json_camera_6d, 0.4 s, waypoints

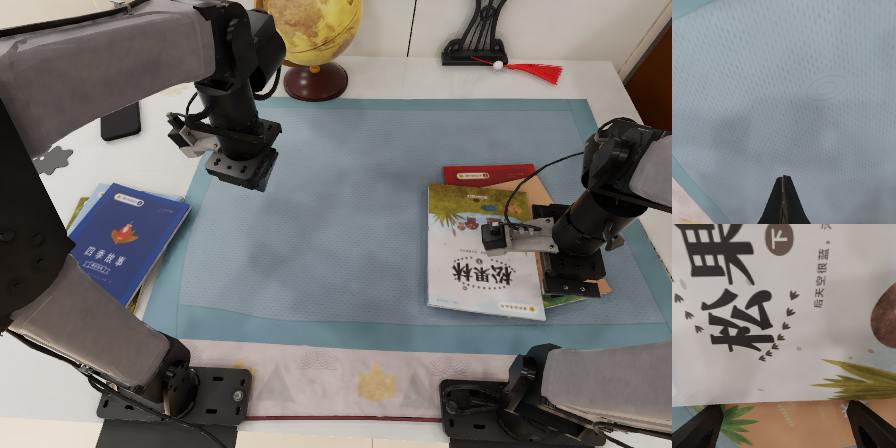R 324 64 561, 8 50 86, 14 -86 48, 92. L -118 -61 553, 3 50 86, 34 -82 47, 0. Camera 545, -2 -51 -86
{"right": {"position": [0.324, 0.064, 0.561], "rotation": [-0.986, -0.086, 0.140, 0.144, -0.863, 0.484], "gripper": 0.092}, "left": {"position": [-0.118, -0.061, 0.553], "rotation": [-0.940, -0.282, 0.193, 0.341, -0.817, 0.465], "gripper": 0.000}}

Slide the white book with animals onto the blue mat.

{"right": {"position": [0.280, 0.068, 0.558], "rotation": [-0.970, -0.193, 0.149, 0.242, -0.843, 0.481], "gripper": 0.092}, "left": {"position": [-0.119, -0.060, 0.552], "rotation": [-0.941, -0.280, 0.188, 0.337, -0.817, 0.469], "gripper": 0.000}}
